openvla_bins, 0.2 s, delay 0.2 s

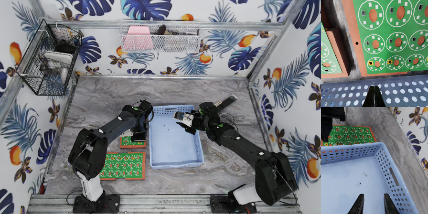R 93 64 938, -69 -9 72, 31 -93 18, 29. L -96 157 980, 6 54 84, 5 -84 54, 2. Camera 981, 2 -55 -84

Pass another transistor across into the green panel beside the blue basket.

130 127 128 128 128 128 82 128 129 129 128 128 128 0
